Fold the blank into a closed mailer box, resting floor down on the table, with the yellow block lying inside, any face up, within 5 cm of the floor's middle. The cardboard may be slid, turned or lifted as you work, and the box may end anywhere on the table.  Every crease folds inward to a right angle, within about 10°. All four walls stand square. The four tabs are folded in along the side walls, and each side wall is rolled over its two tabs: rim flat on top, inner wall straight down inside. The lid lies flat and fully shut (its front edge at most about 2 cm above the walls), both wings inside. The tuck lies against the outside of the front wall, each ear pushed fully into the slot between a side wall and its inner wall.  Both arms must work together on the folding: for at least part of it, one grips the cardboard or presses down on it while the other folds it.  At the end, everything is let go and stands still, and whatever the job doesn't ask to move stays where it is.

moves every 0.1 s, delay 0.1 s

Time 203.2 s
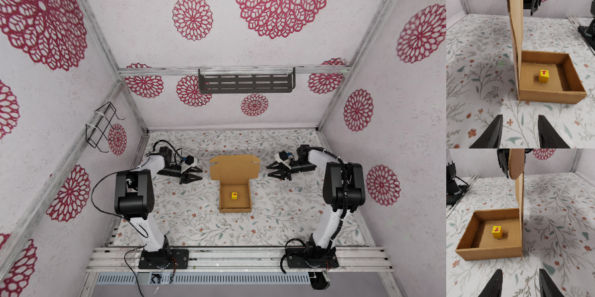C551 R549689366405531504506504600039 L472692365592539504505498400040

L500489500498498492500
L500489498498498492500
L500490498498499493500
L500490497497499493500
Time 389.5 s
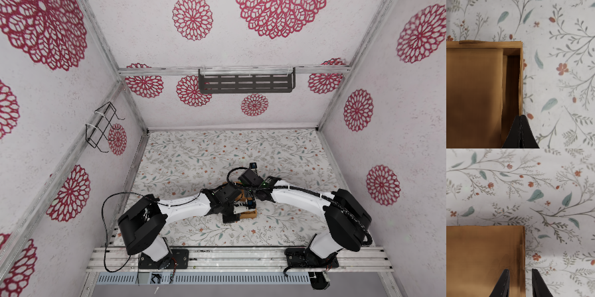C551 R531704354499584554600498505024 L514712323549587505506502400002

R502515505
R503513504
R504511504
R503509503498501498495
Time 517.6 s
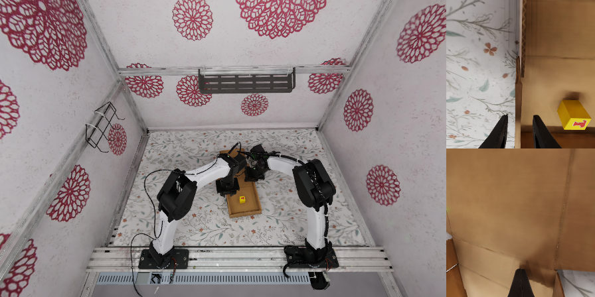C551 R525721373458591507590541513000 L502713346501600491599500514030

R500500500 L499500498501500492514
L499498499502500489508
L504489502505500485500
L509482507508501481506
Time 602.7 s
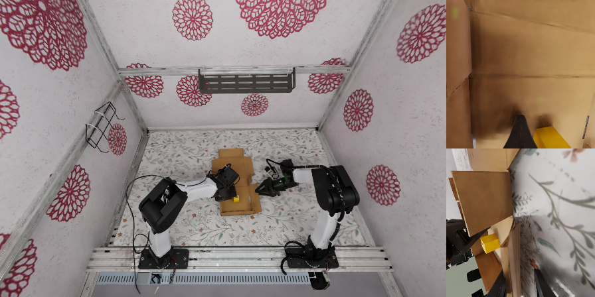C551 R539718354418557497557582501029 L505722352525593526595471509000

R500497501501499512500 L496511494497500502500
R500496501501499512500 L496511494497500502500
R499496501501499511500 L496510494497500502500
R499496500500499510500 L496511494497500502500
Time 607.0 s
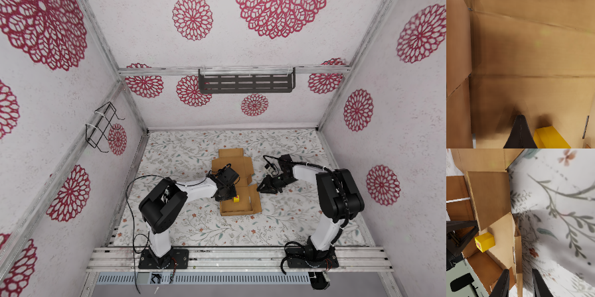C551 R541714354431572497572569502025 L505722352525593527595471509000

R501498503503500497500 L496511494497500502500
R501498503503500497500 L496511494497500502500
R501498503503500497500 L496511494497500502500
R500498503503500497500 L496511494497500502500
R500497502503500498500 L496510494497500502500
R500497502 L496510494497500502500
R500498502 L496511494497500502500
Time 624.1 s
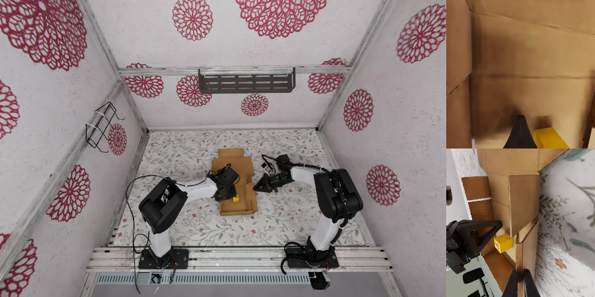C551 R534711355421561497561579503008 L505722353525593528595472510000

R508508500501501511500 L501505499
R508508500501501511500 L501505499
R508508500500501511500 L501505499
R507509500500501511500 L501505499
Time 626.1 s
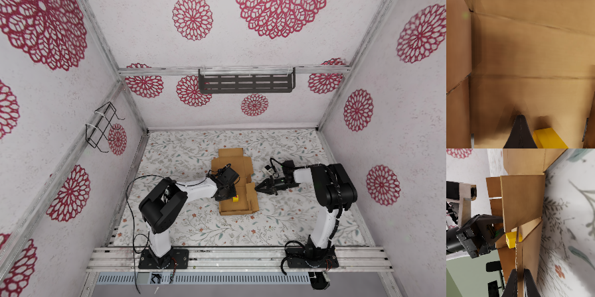C551 R536712355407537496537593502010 L504722353524593528596472510000

R502503500500502496505 L501505499
R503504501500502494500 L501504499
R509503501501503494500 L501504499
R515501502501503494500 L501505499
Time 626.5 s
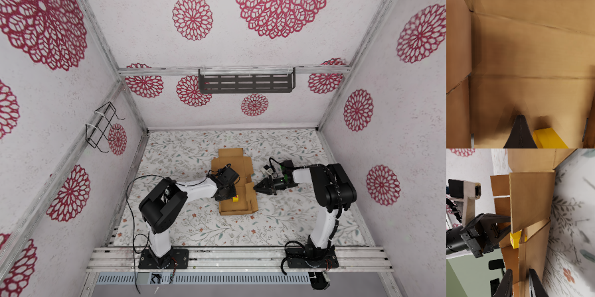C551 R534710355406535495535594501019 L504722353524593528596472510000

R520500503501503494500 L501505499
R523498503502503494500 L501504499
R521498502504504486494 L501505499
R517499499504505479494 L501505499
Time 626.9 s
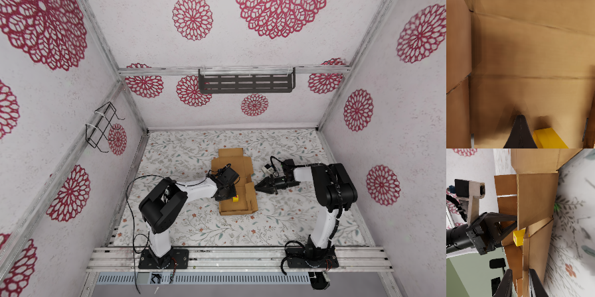C551 R536708355406534495534594501017 L504722353524593528596472510000

R512498498506506472491 L501505499
R512501499506508468493 L501504499
R513506498504510466500 L501504499
R517512499502512465500 L501504499
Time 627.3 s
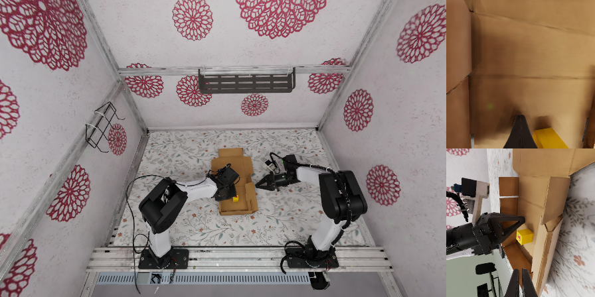C551 R535702355412547499547588508004 L504722353524593528596472510000

R520514500502513464500 L501505500
R521512501502513464500 L501505499
R521512505504512465496 L501504499
R520511509506511465500 L501505499
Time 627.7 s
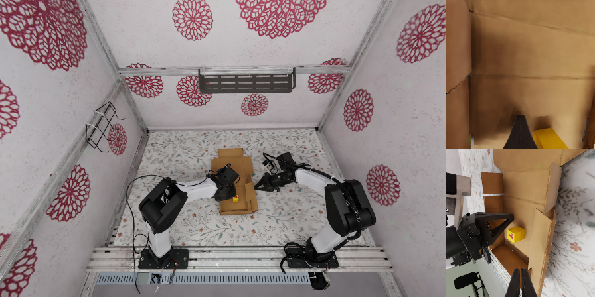C551 R534702352425567502567574508002 L504722353524593528596472510000

R521512510507511466500 L501504499
R521512509508511466500 L501504499
R523511510509511466500 L501505499
R523508512510511467504 L501504499
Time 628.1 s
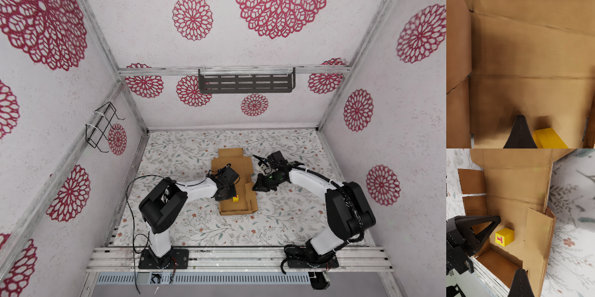C551 R531704351443582505582557509000 L504722353524593528596472510000

R524506514510510467500 L501504500
R525506515510510467500 L501504499
R526508514510510466500 L501505499
R527511513509511466500 L501505499
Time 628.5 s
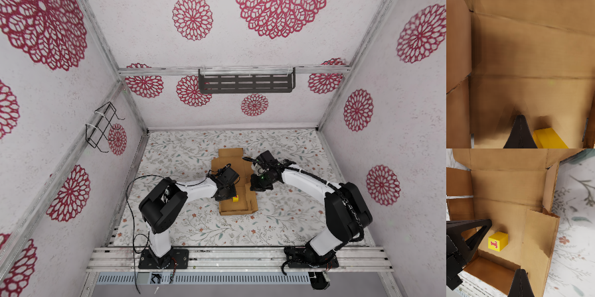C551 R529703351461591510592538512000 L504722353524593528596472510000

R530510512508510472500 L501505499
R531507514508510479500 L501504499
R532505514507509484500 L501505499
R529503515507508486500 L501505499
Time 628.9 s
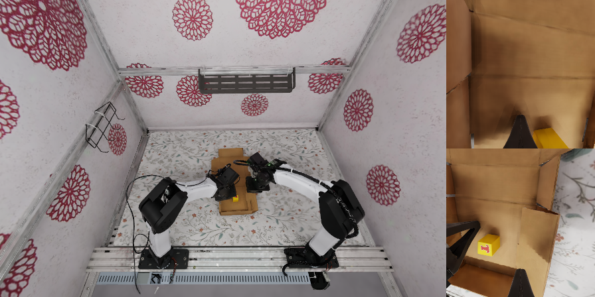C551 R528705350475596512597523511000 L504722353524593528596472510000

R527503514507507487500 L501505499
R526502514507507488500 L500504500
R525502515507507489500 L501505499
R525502515506507489500 L501505499
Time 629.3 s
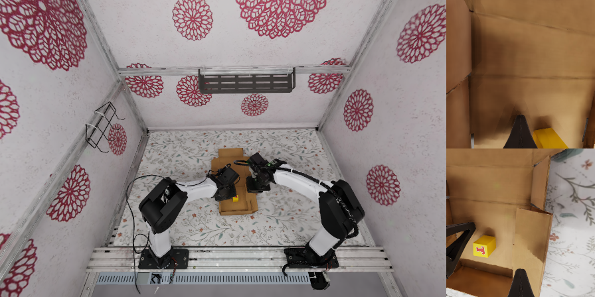C551 R529705350478597513597521510000 L504722353524593528596472510000

R525502514506506489500 L501505499
R524502514506506489500 L501505499
R524502514507506489500 L501505499
R524502514507506489500 L501504499
R524502514507506489500 L501504499
R524502514507506489500 L501504499
R524502515507506489500 L501505499
R524502515506506489500 L501505500
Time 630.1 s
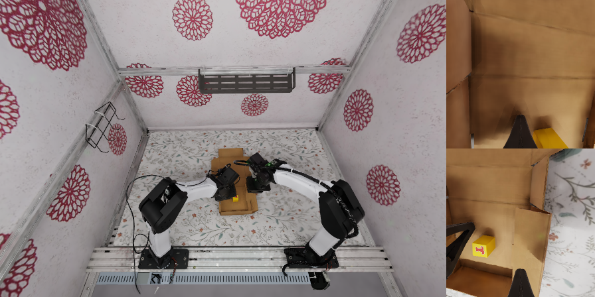C551 R530705350478597513597521510000 L504722353524593528596472510000

R522502513506506490500 L501505499
R521502512506505491500 L501504499
R521501513506505491500 L501504499
R521501512506505491500 L501505499
R520501512506505491500 L501505499
R520502512506505491500 L501504499
R521502512506505491500 L501505499
R520501512506505491500 L501505499
R520501512506505491500 L501505499
R520502512506505491500 L501504500
R520501512506505491500 L501504500
R500500500500500500500 L500500500500500500500
hold
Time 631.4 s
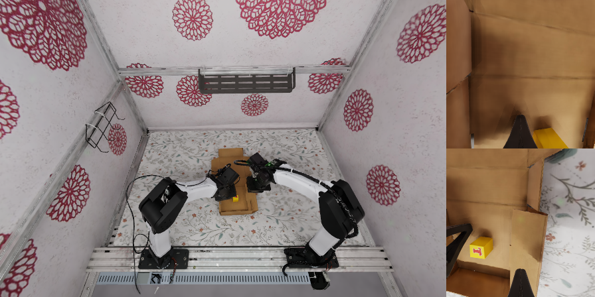C551 R530705350479597514598519509000 L504722353524593528596472510000

R502500502
R508501506503502496500
R510501508504503495500
R511501509504503494500
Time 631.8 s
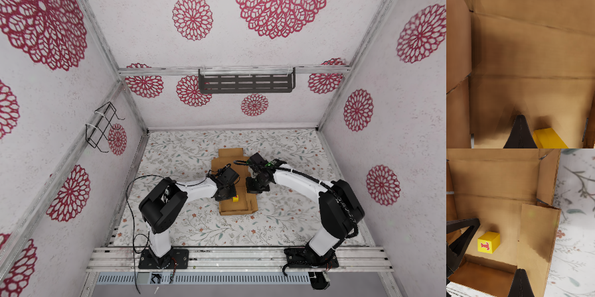C551 R528705349475596510596524510000 L504722353524593528596472510000

R512501510505503494500
R512502510505503494500
R513502510505503493500
R513502510505503493500
R517503513506505491500
R526503519509507487500
R531503522510508485500
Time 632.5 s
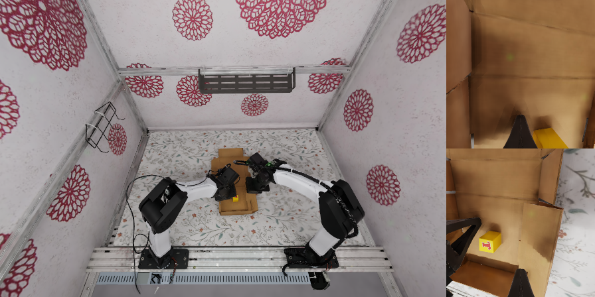C551 R528705349474596510596525510000 L504722353524593528596472510000

R529503520510508486500
R525503517508506487500
R522502515507506489500
R521502513506505490500
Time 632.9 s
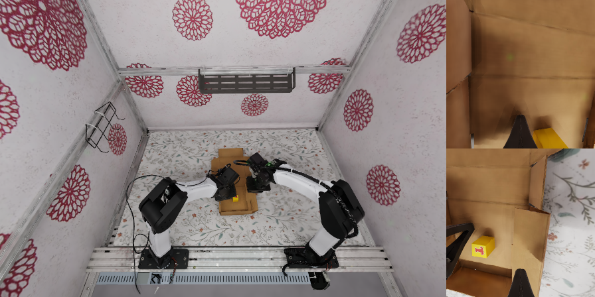C551 R530705350479597513598520509000 L504722353524593528596472510000

R520502513506505491500
R519502512506505491500
R519502512506505491500
R520502512506505491500
R520502512506505491500
R519502512506505491500
R519502512506505491500
R519502512506505491500
R519502512506505491500
R519501512506504491500
R518501511505504492500
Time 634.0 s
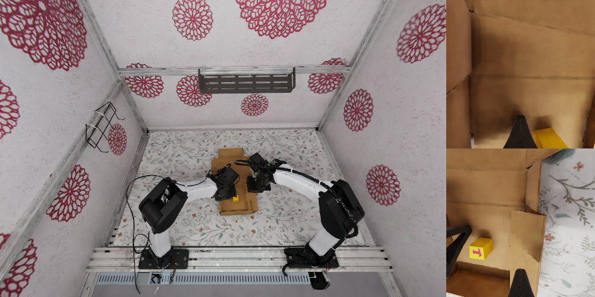C551 R531705351481597515598518508000 L504722353524593528596472510000

R516501510504504493500
R514501508504503494500
R513501507504503494500
R513501507504503494500
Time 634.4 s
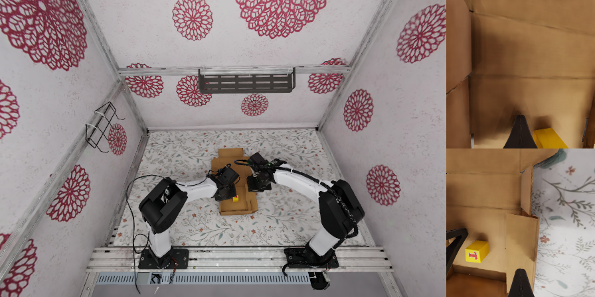C551 R532705352482597516598517508000 L504722353524593528596472510000

R512501507503503494500
R512501507503502494500
R512501507503502494500
R512501507503502494500
R512501507503503495500
R512501507503503495500
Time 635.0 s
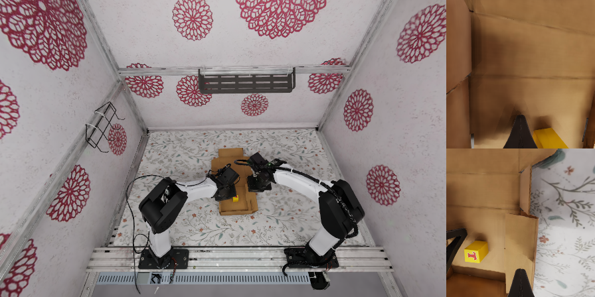C551 R532705352483597516598516507000 L504722353524593528596472510000

R510501506503502495500
R509501505503502495500
R508501505503502496500
R508501505502501496500
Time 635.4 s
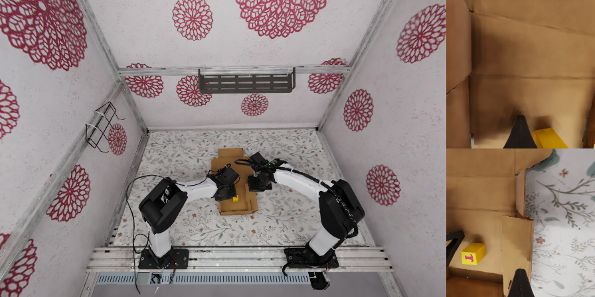C551 R533705352484597517599515507000 L504722353524593528596472510000

R507501504502501496500
R507501504502501496500
R507500504502502496500
R507500504502501496500
R507500504502501497500
R507500505503501497500
R507500505503501497500
R507500505503501497500
R507500505502501497500
R507500505503502494500
R507501505503502492500 L501500501
R506501505503502490500
R507501505503502488500
R506501503503501488500
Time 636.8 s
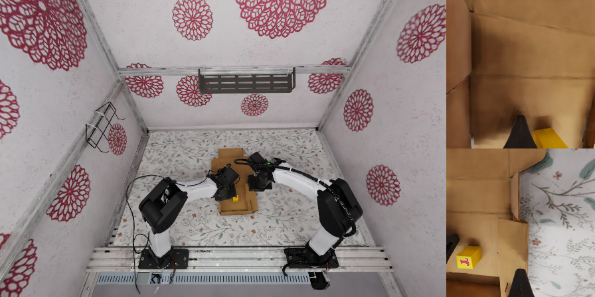C551 R534706353489598518599510505000 L504722353524593528596472510000

R507501502503501487500
R508501502503502487500
R508501503503502487500
R508501503503502487500
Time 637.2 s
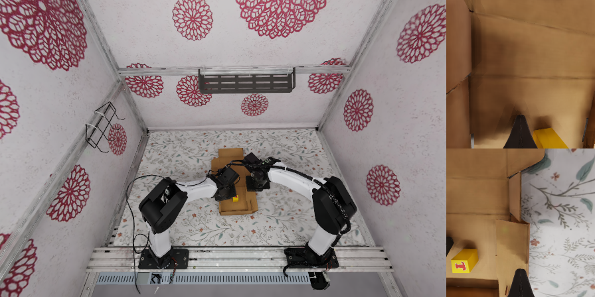C551 R533706353497598518600502506000 L504722353524593528596472510000

R509501503503502487500
R509500502503502487500
R509500502503502489500
R509499502503501491500
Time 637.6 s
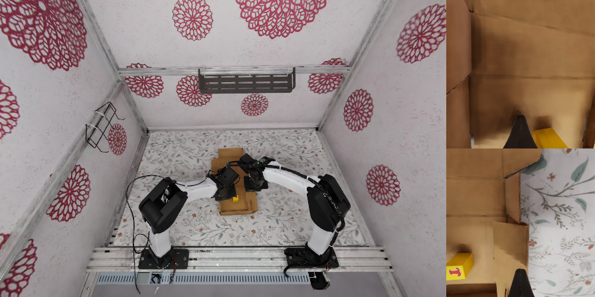C551 R533707354505598518600494505000 L504722353524593528596472510000

R509499503503501493500
R508499503503501494500
R507499503503501495500
R506499503502501495500
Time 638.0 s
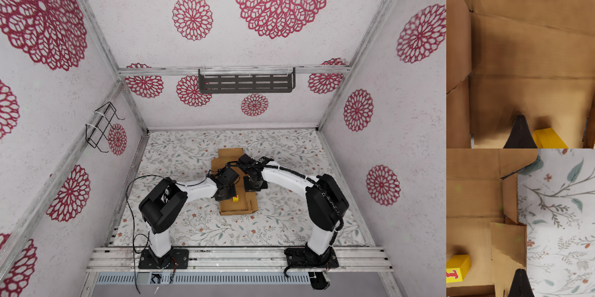C551 R533707354507598519600492505000 L504722353524593528596472510000

R506499503502500495500
R506499503503500495500
R506499502503500495500
R506499502503500495500
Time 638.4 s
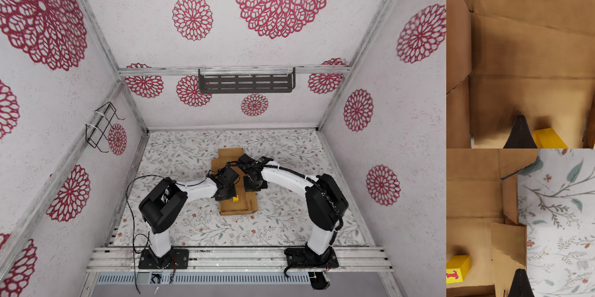C551 R533707354507598519600492504000 L504722353524593528596472510000

R506499502502500495500
R506499502502500496500
R506499502502501496500
R506499503503501496500
R506499503502501498500
R506499503502501503500
R506499502502500505500
R506499500502500504500
R506495502503500502500
R503493503504499501500
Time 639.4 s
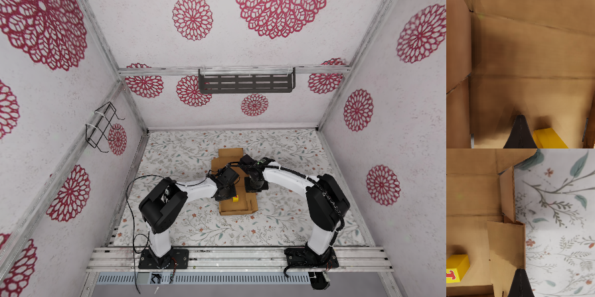C551 R534708353505598517600495504000 L504722353524593528596472510000

R504494503504499500500
R505494503503499500500
R505494502503499500500
R506494502503499500500
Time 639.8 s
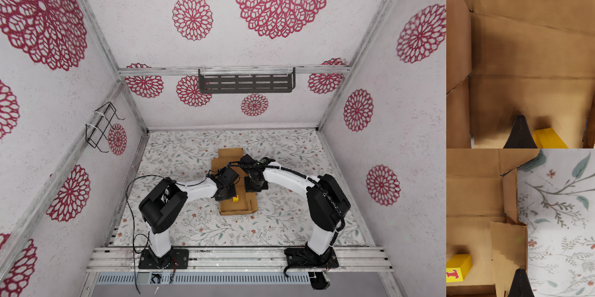C551 R533708353503598517600496504000 L504722353524593528596472510000

R506494503504500499500
R506494503504500499500
R506494503504500499500
R506494503504500499500
R506494503504500499500
R506494503504500499500
R506495503503500499500
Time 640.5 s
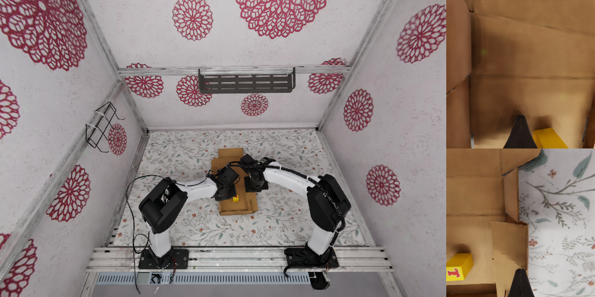C551 R533708353503598518600497504000 L504722353524593528596472510000

R506497503
R505500502
R504501501
R503501501
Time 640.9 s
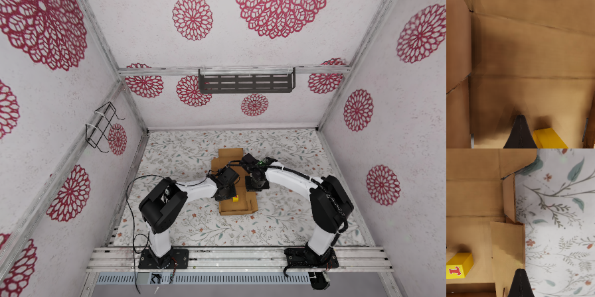C551 R534706354502598519600497504000 L504722353524593528596472510000

R503501501
R503501501
R503501501
R503501501
R503501501
R502500501
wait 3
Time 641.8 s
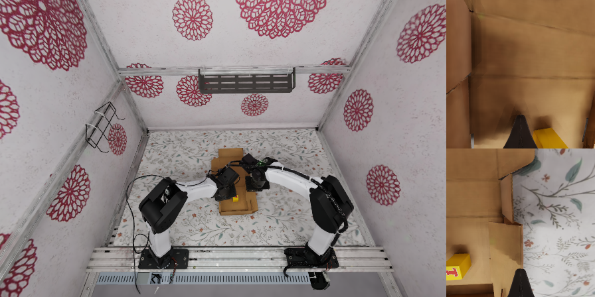C551 R534707354503598520600496504000 L504722353524593528596472510000

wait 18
R500503500
R500506500 L502500502
R500508500500500501500 L502500502
R500511500 L502500502
R500511499 L502500502
R499510499 L502500502
